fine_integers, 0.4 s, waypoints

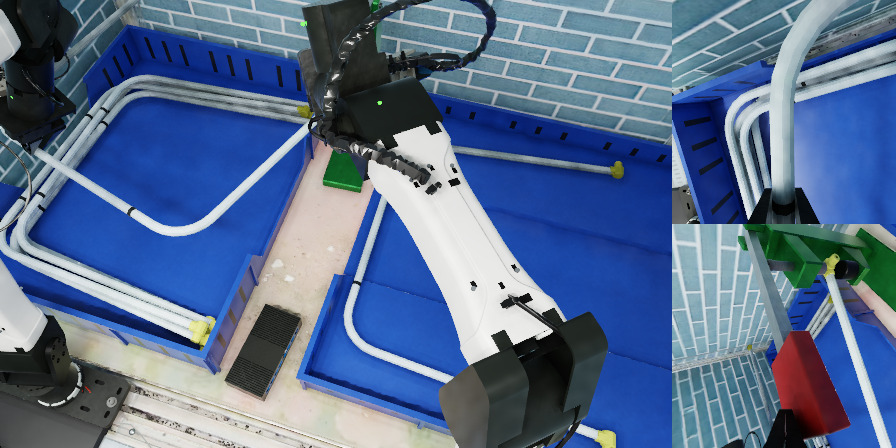R 413 7 341, 73 43 -53, -41 -35 -84, 0. L 294 453 194, -18 39 -90, 92 -27 -30, 13. Camera -63 -160 800, 50 17 -85, 29 -96 -1
41287,732,34078,-19647,10089,-6568,0,29375,45266,19386,-22014,-15685,-1155,1311

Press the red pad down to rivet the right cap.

41003,355,28330,-20997,11014,-5675,0,29026,45465,18933,-21966,-15444,-1025,0
